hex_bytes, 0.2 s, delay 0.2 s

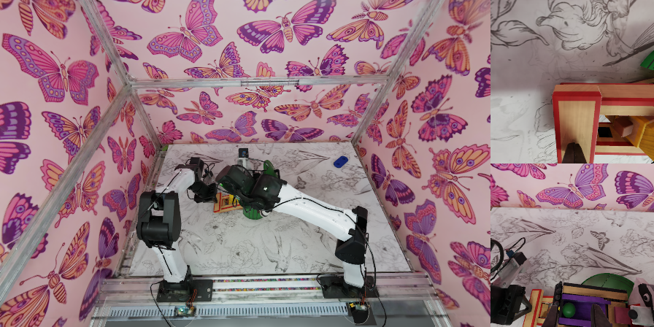R -18 595 428, -11 53 84, 99 5 10, 26. L -145 827 444, 41 91 1, 91 -41 1, 0. Camera 888, -1 78 62, 100 1 0

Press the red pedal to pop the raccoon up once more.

7FA7FF8087ED7F8802BB57FE806803800800800FFF
